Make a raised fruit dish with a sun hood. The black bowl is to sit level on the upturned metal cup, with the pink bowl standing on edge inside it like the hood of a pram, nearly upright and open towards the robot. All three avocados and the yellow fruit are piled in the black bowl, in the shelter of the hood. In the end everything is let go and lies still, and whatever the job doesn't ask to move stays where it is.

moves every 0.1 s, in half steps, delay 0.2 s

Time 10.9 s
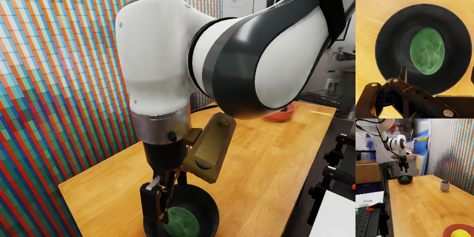C526 R492581311500600501459501409088e597463334

R504570505496488503500
R501556503498490504500
R498544499498492504500
R496530498498494504500
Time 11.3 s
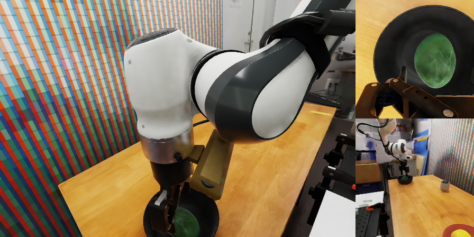C526 R494592312502600501462502407088e594467334

R495524497497494505500
R494522499497494505500
R494524499497494505500
R494526499498494504500
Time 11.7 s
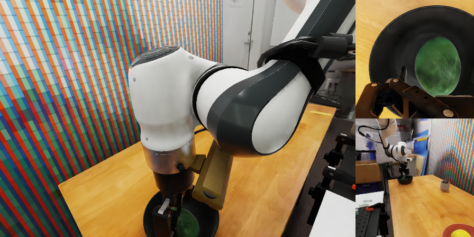C526 R494595312502600501463502407088e593469334

R494528499498496504500
R494522499497496505500
R492516498497496505500
R491510500497496505500
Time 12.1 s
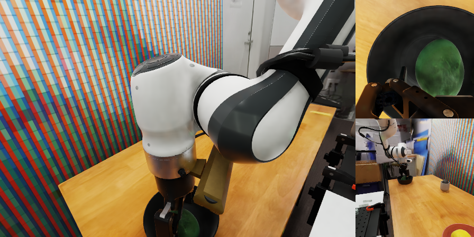C526 R495598312502600501463502407088e592470334

R491508500498496504500
R492506498498496504500
R492506498498496504500
R494506499498496504500
R496506500
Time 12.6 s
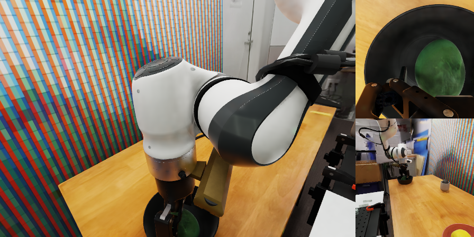C526 R494599312501600501463501407088e592471334

R497504501
hold
hold
hold
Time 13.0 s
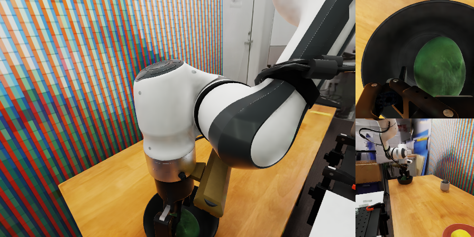C526 R493599312500600501465501406088e592471334

hold
R501498498500500500460
R501498498500500500460
R501498498500500500460
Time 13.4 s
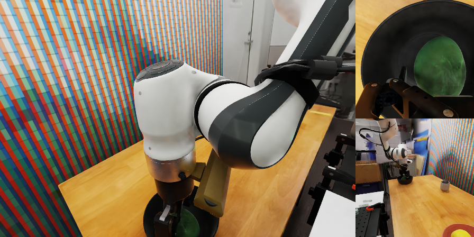C526 R493599312500600501465501406084e591471334

R500498500500500500460
R502498501500500500460
R502498501500500500460
R502498501500500500460
